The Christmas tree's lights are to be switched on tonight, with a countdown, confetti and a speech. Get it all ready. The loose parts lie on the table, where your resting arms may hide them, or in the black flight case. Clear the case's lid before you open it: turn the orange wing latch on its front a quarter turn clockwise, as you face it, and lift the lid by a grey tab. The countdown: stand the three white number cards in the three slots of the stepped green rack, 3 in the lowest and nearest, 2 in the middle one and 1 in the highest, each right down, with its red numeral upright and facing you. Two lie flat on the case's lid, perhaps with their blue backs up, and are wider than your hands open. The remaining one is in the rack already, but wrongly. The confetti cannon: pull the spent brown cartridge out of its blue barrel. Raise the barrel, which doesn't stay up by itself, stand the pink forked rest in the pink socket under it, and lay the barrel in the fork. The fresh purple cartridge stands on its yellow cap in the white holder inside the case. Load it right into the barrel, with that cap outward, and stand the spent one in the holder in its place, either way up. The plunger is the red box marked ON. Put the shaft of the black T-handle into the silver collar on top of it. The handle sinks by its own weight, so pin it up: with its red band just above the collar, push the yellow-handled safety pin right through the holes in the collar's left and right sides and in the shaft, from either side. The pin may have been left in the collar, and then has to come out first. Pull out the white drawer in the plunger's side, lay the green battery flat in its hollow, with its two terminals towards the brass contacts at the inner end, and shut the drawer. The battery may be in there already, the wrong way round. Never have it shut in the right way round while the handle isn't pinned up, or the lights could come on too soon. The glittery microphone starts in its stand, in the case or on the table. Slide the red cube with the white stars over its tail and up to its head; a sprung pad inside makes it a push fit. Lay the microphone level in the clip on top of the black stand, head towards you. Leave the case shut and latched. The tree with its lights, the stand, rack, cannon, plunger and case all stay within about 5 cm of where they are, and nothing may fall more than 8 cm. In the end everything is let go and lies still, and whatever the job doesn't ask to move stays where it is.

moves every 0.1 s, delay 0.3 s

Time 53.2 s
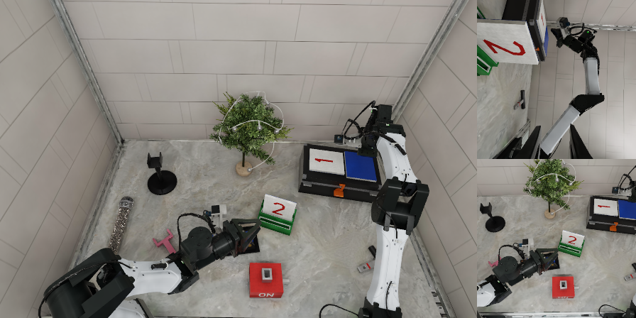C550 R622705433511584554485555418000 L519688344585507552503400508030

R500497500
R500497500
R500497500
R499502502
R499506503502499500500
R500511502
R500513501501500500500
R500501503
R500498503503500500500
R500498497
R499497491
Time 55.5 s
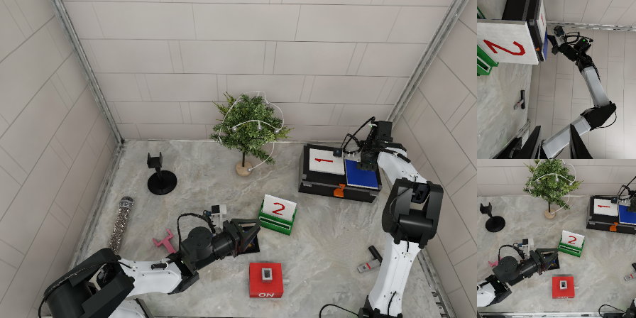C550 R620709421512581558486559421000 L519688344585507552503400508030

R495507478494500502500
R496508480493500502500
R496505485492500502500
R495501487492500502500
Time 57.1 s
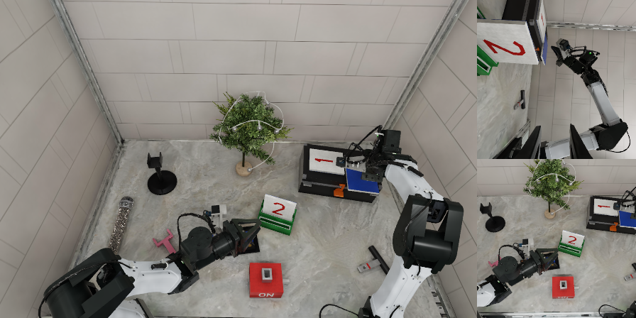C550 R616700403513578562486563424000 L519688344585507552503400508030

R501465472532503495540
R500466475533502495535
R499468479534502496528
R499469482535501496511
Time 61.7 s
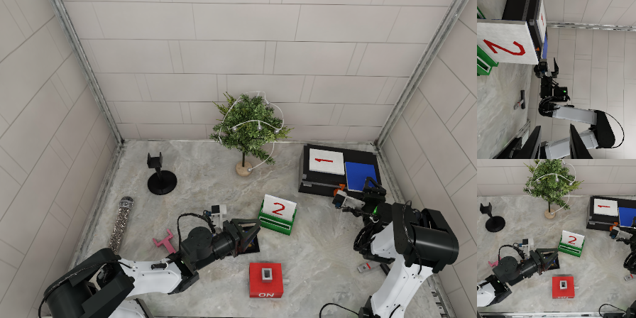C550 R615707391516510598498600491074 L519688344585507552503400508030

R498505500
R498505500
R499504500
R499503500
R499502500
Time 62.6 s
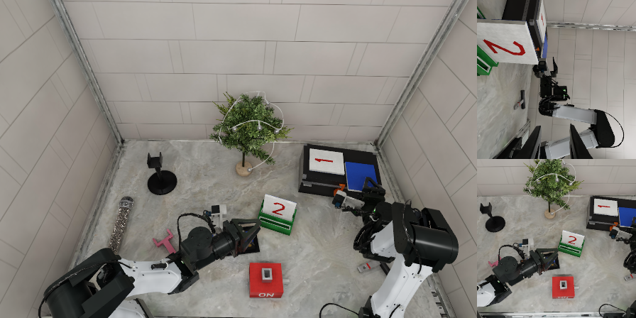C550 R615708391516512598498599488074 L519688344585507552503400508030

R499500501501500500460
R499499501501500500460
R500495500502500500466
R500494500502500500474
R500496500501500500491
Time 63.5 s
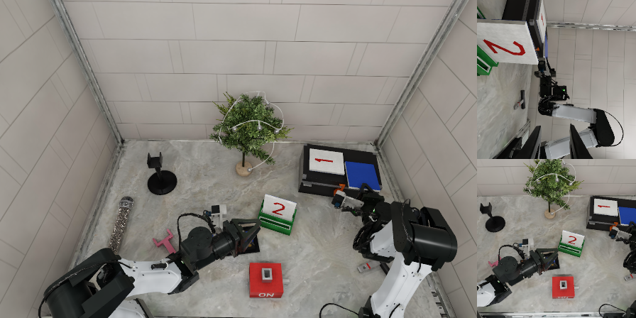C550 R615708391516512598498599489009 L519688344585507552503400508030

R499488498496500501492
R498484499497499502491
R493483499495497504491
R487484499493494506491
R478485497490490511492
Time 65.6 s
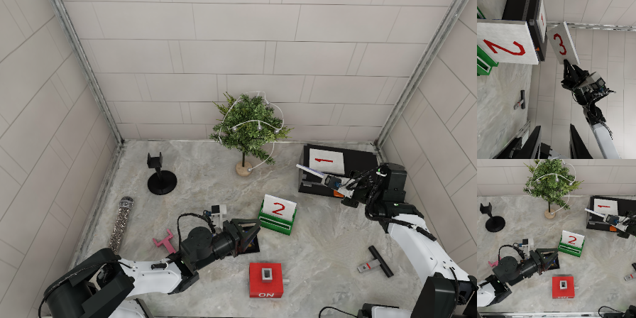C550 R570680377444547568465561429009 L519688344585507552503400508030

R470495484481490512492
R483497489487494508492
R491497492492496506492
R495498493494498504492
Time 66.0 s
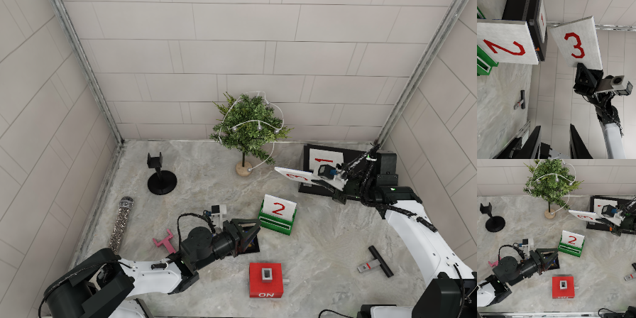C550 R556674371427547550468540414009 L519688344585507552503400508030

R496498494495498504492
R496498495496498503492
R496497495497498503492
R497497496498498503492
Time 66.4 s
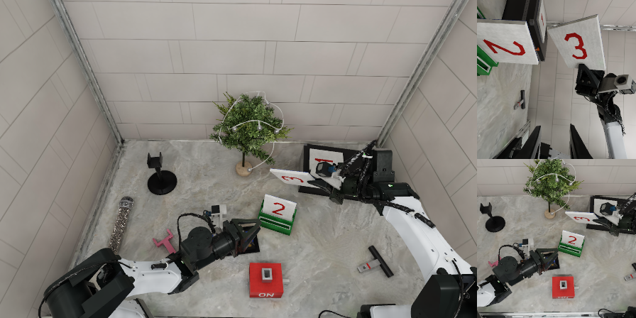C550 R554674371425547547468536412009 L519688344585507552503400508030

R497498498
R498499499
hold
hold
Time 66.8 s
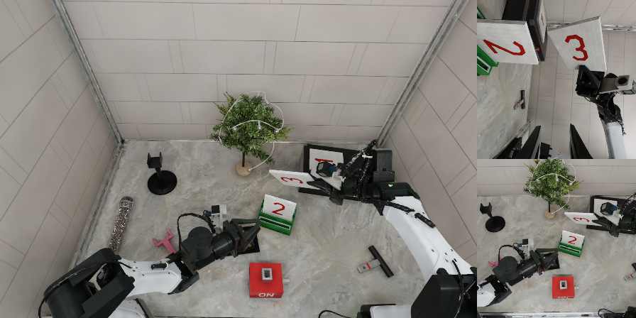C550 R553673369423546544468533411009 L519688344585507552503400508030

hold
hold
R499496504497507502492 L492489510506494499509
R498492508494514506492 L484477519512488498509
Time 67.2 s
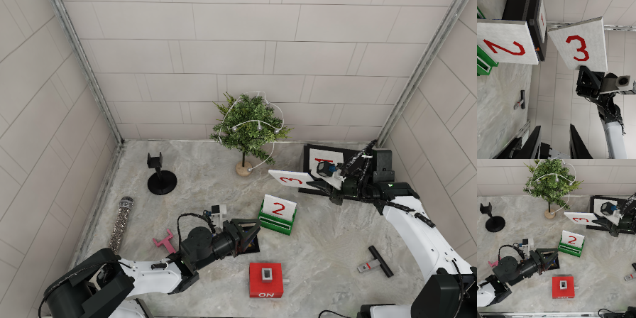C550 R553673369423546544468532411009 L519688344585507552503400508030

R492487509491522512492 L469461528520480496505
R489483509489528517492 L456446534526474495500
R485482506487531523492 L450444529526473494500
R483479507487532528492 L450451521523475495500
R484481508487530531492 L467467517515482497500
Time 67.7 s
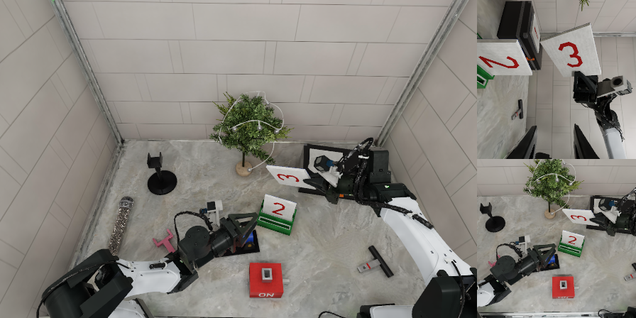C550 R549671370424543549455520413009 L513681351578498562501400495038

R485481508487529534492 L483478517509488499500
R488480508489526535492 L493487512505493500500
R490478507490524535492 L497490509503496500500
R492476507492522536492 L498493506503497500500
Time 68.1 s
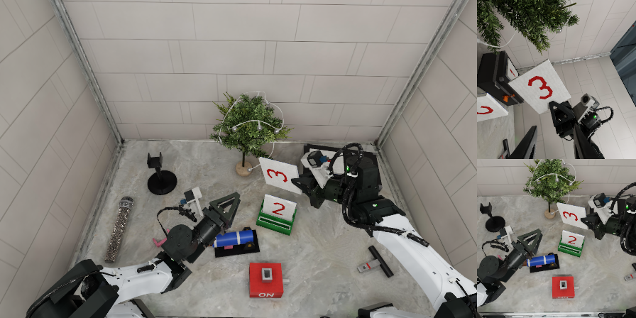C550 R539669368427533559435491424009 L503669357564482575498403477038

R493475506492521538492 L498494505502498500500
R494474503493519540492 L498494505
R495474502493517541492 L498494505
R496474501492515543492 L499495504
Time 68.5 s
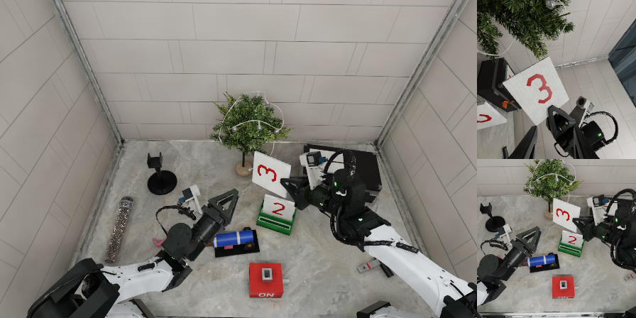C550 R532668368428521567432460439009 L502668358563481576499403476038

R496476500491513544492 L500497502
R496482499491511542492
R497486497491509540492
R500487497493508535492
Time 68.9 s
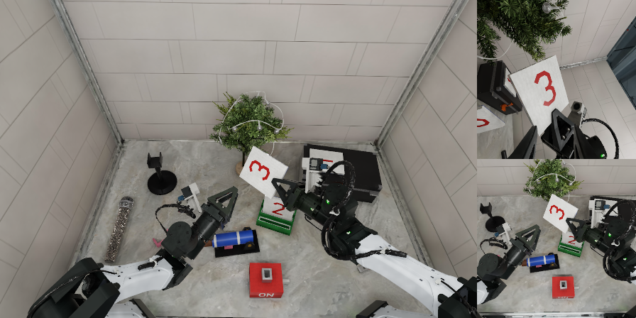C550 R525664366430504572447430452009 L502667360562480576499403475038

R503487498494507531492
R505486498496507527492
R506488497497506524492
R506491497497505522492
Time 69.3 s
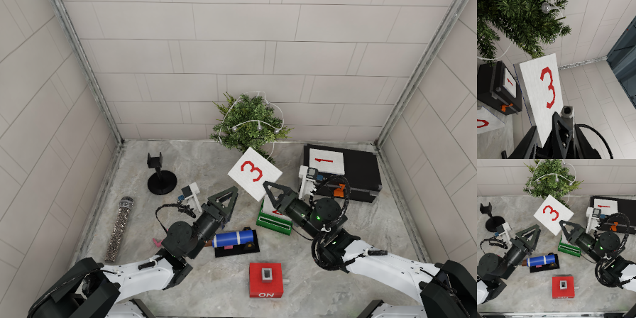C550 R520665363432492573470412463009 L502667360562480576499403474038

R507493497497505520492
R508494497497505518492
R508494496497505517492
R508497497498505514492
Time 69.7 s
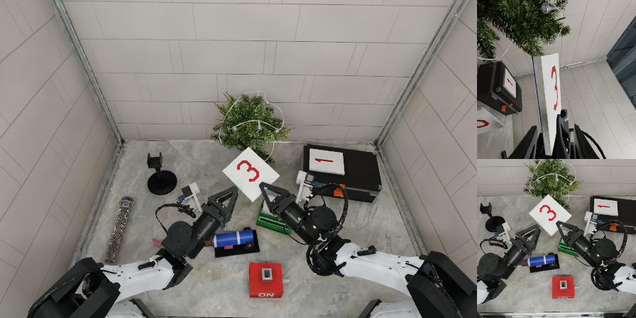C550 R517664362434484574488406469009 L502667360562479576499403474038

R508500498498504511492
R510501500499505507492
R511499501501505505492
R511498501502506504492
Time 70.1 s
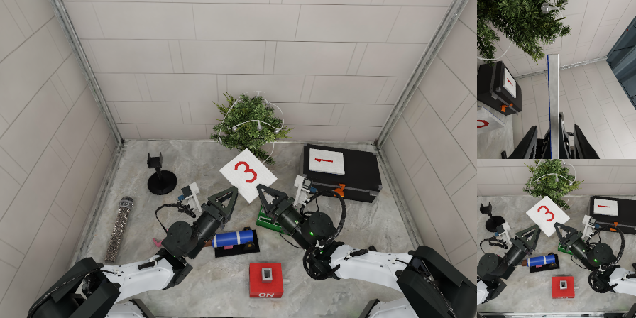C550 R515664360436480574499404473009 L502667360562479576499403474038

R511499501502506503492
R511500501501506502492
R512500501501506502492
R510499501501505502492
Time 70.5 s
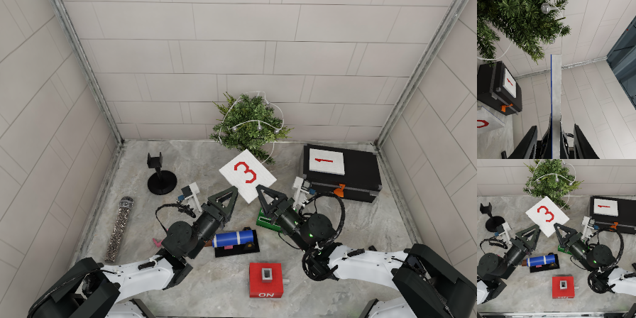C550 R515664360436478574502404474009 L502667360562479576499403474038

R507496501502503502492
R504495500
R502496500
hold
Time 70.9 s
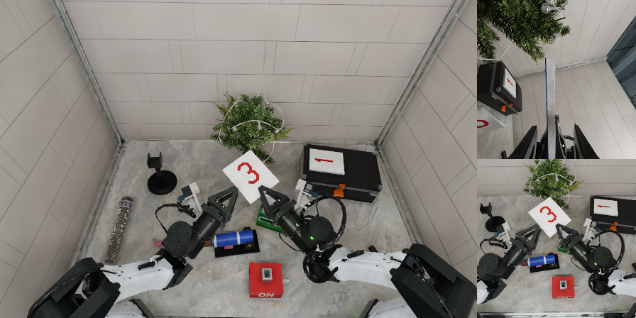C550 R518665360440478577502404474009 L502667360562479576499403474038

hold
hold
hold
L507497508501500501500
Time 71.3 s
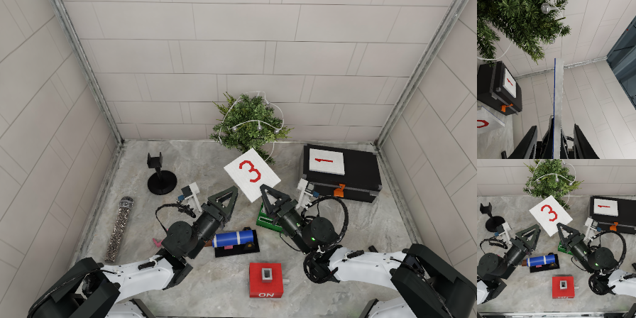C550 R518664360440476577503404472009 L502667360562479576499403474038

L513494516
L517493520501500502500
L516496519
L513500515
L511504513
L507506508
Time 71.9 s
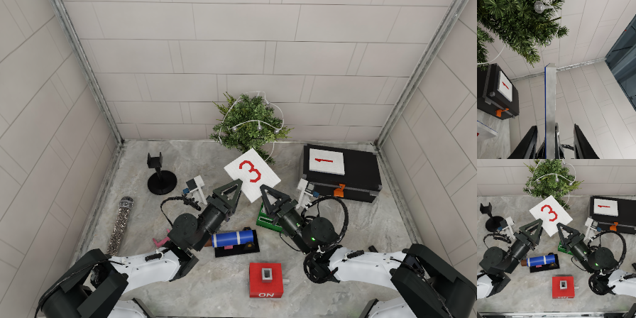C550 R518664360440476577503404472009 L506663365561478576499404473038

L504506504
L502506501
L502505500
L502505500
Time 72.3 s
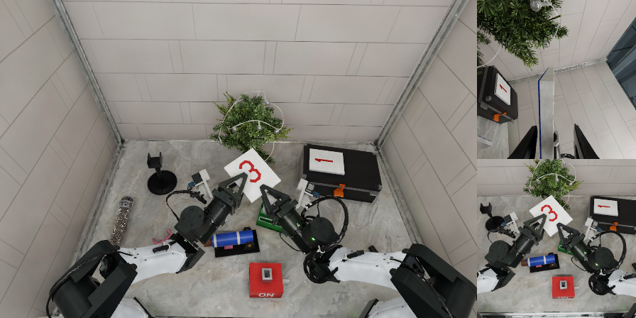C550 R518664360440476577503404472009 L508663368561478576499404473038

L502505500
L502505500
L502504500
L501503500
L501502500
hold
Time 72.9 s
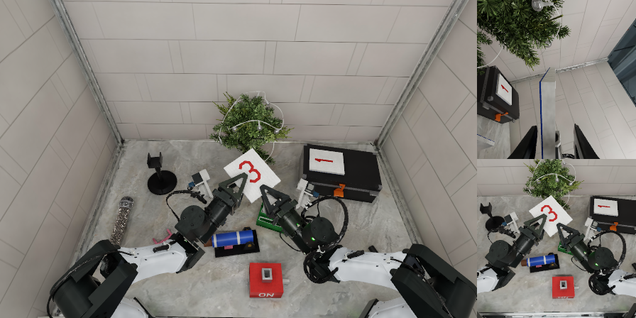C550 R518664360440476577503404472009 L509663368561479576501404473038

hold
hold
hold
L500499499500500500461
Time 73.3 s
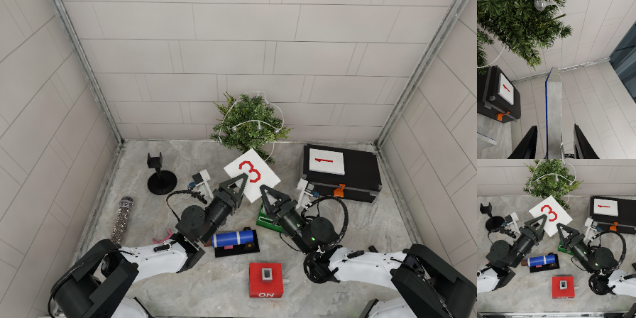C550 R518664360440476576503404472009 L509664368561480577501404474038

L500499499500500500461
L500499499500500500482
L500499499500500500491
L500499499500500500491
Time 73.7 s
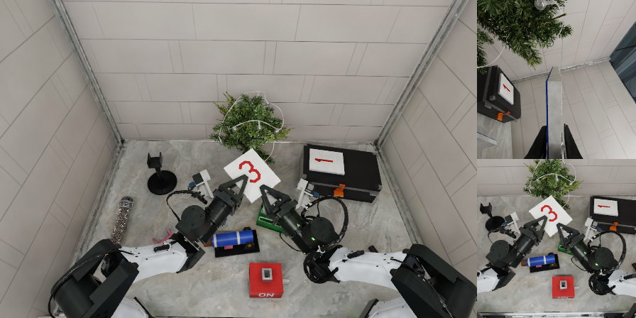C550 R518664360440476576502404472009 L509664368561480576501404474010

L500499499500500500491
R500499500500500500522
R500499500500500500522
R506502493500501500518
R512505486 L499497499
R520510478 L499496499
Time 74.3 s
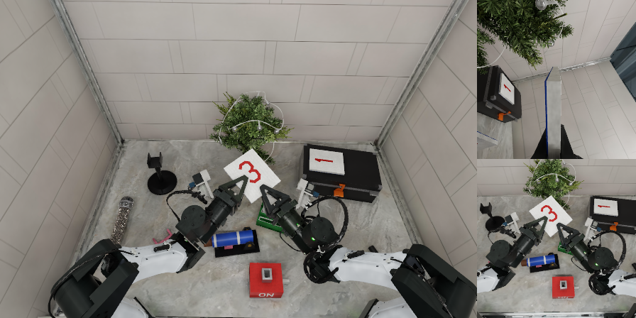C550 R518664360440476576502404472030 L509665368561481577502403474010

R524510473 L499495499
R520508476 L499496499
R516506481 L499496499
R508503491 L499496500
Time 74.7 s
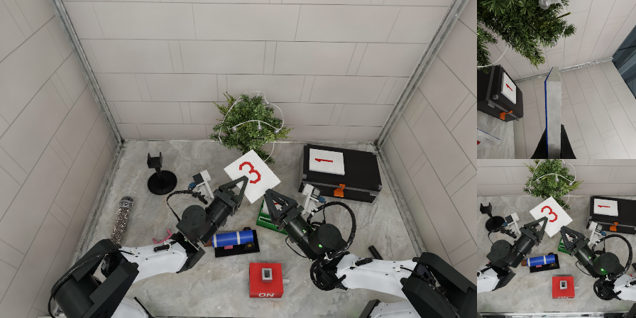C550 R523666354440477576502404472030 L509665369561482577502403475010

R504504497 L499496500
R501504501 L499497500
R500505501 L499497500
R500505501 L499497500
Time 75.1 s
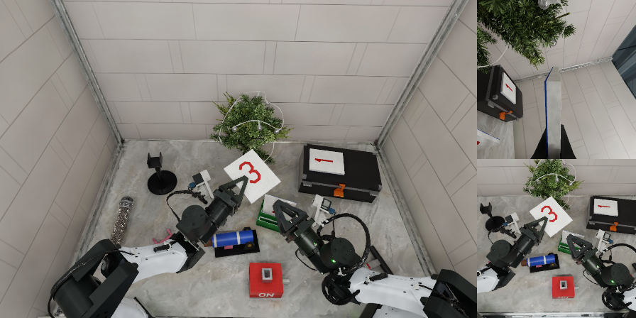C550 R527666349440475576504404471030 L509665368561481577502403475010

R500505501 L499498500
R500505501
R500504501
R500503501
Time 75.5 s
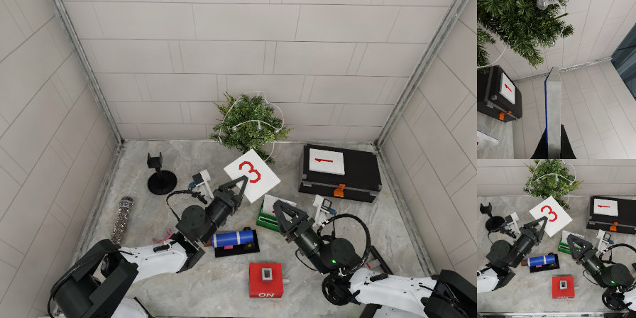C550 R527666349440475576503404471030 L509664368561480577502403474010

R499502501
hold
hold
hold
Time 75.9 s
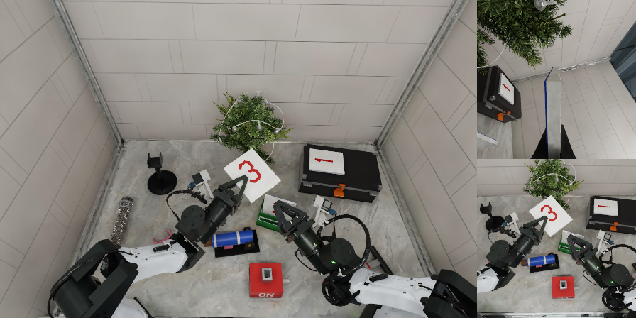C550 R527667349441476577502404472030 L509664368561480576501404474010

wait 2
R498505499503498490509 L501506493501506509491
R496511499506496480509 L502512486502511518491
R498513498510495469505 L495517474506518527491
R500512498514494463500 L490526464508523534491
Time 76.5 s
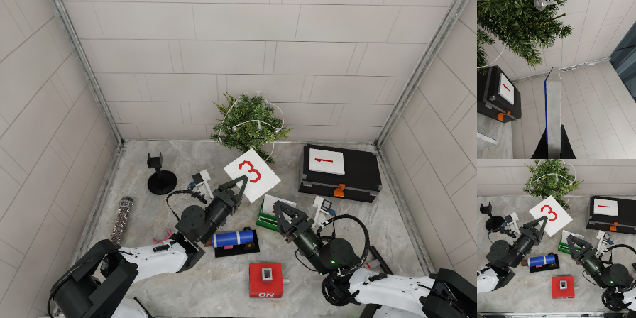C550 R527667349441477577501404472034 L509664368562480576502404473010

R501509497516492460500 L485531455514527536491
R500508496518490458500 L484531448520530535491
R500509495518488456500 L487532453527529530491
R502511493518486455500 L490530460533528526491
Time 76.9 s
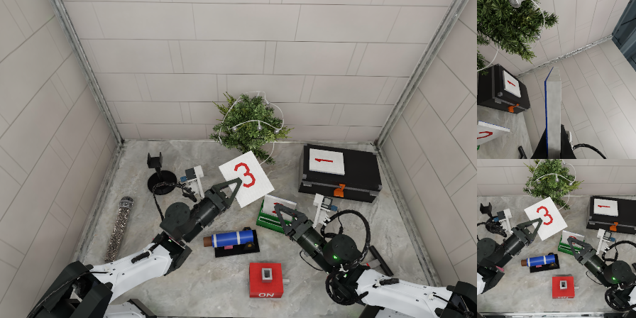C550 R528670348433488573474412461039 L502661361575485564518411458010

R503511492518483455500 L503535476536527522491
R505512491517481456500 L512535487539525518491
R506512490516478457500 L527538496539524517491
R507511489515476457500 L534536501540522516491
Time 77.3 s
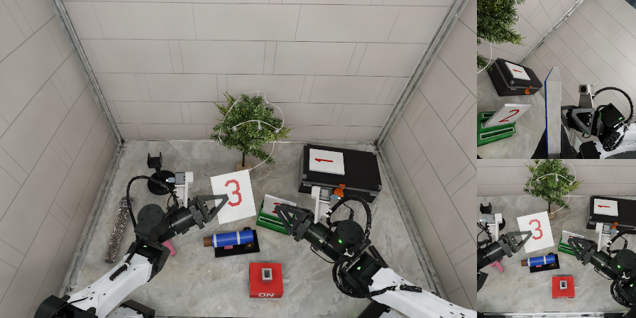C550 R529671348425505566446438444039 L495666352590490542526434429010

R508510490514473459500 L541525505542520514491
R509511491511471461500 L545522508542518513491
R511513491508470465500 L542521506537515511491
R513511490505469468500 L537523506530512510491
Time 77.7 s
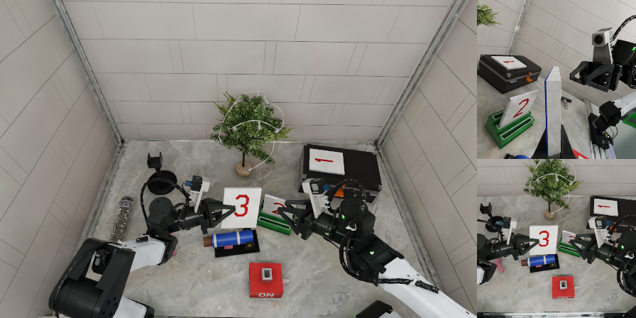C550 R532671349421527555439474425039 L505680354598495518515464408010

R513508489502469474500 L529522504520509509491
R513505488500469478500 L523520503512507507491
R513504487498470482500 L513519502504504506491
R513502485497471485500 L507518501499503504491
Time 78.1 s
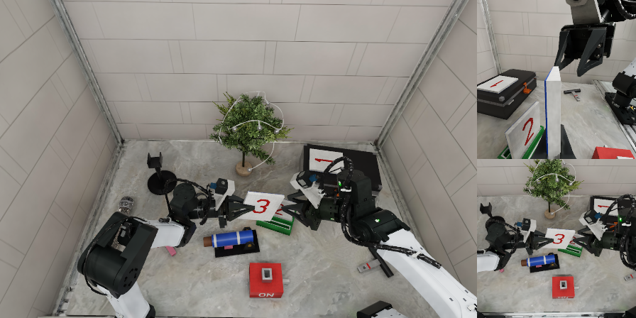C550 R535672352423551538455499411039 L518681356600498503503502400010

R513499487496473488500 L503517500496502504491
R512497488495475490500 L503516500494502503491
R507497491494480494500 L502514500494502503491
R503497493494485497500 L502514500494502503491
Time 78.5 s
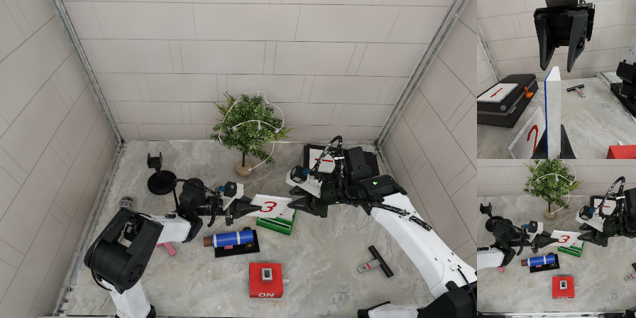C550 R539673354427565520480508402039 L520682357600500501501511401010

R501497489493491500500 L502512500495501503491
R502495488494496502500 L501508499496501502491
R502494487494498503500 L501503499
R501493489494499503500
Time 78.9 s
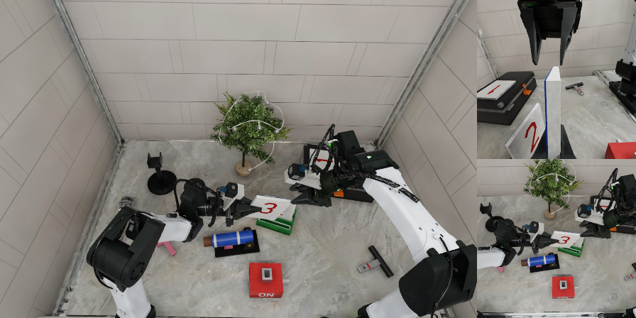C550 R540673357430571508498510400039 L521685357600502500500507400010

R501493490494500504500
R501493490494500504500
R501493492495501503500
R500494494496500502500
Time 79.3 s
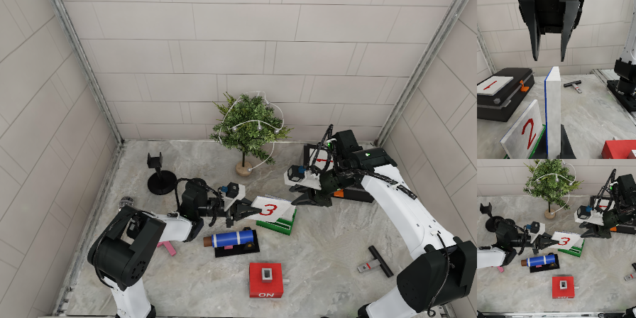C550 R540674355430571506500509400039 L521686356600503499499506400010

R500495496
R500498498
hold
hold
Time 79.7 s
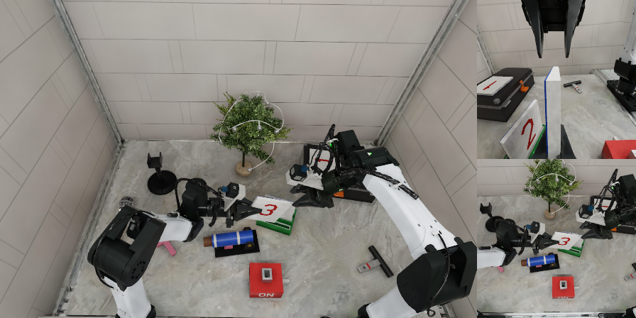C550 R540672353428569503500505400039 L521686356600503499499506400010

R500502501
R500502501
R500502501
R500502501
R500502501
R500502501
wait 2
R496505503501501500500
R492508504502502501500
R489512503
R488512501
R486509499
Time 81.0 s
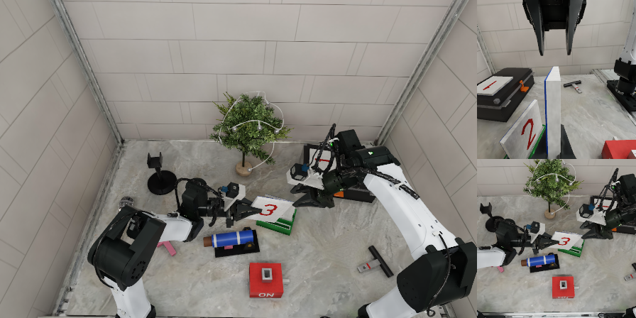C550 R540672354428569504499504400039 L521686356600503499499506400010

R487508499
R490506499502501499500
R493503499
R495500499
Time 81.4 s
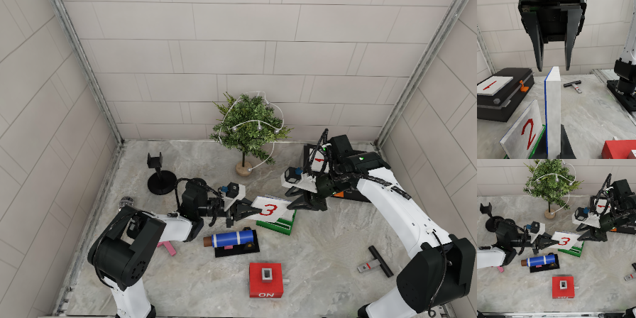C550 R536678354427568502499502400039 L521686356600503499499506400010

R495502499
R495503497
R495504497
R497502497
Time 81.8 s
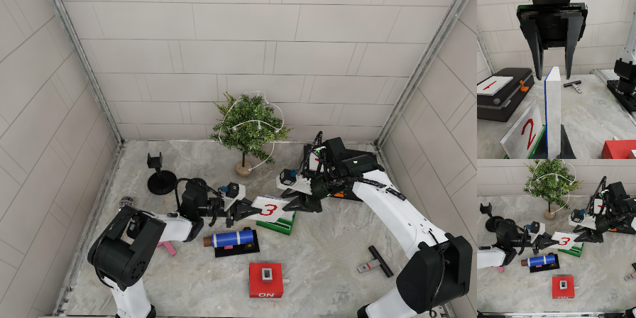C550 R534679354427568503498502400039 L521686356600503499499506400010

R498499498
R499497498
R500497498
R500497497
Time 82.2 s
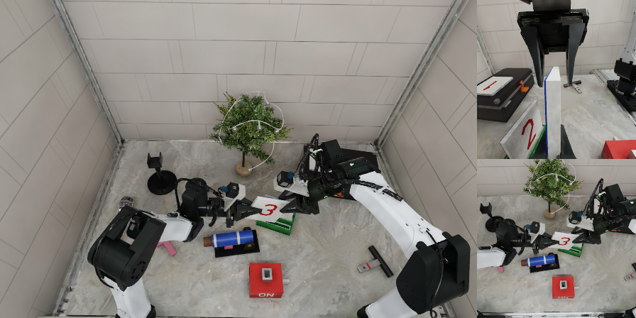C550 R533681354427568503498501400039 L521686356600503499499506400010

R500497497
R500497497
R500498498
hold
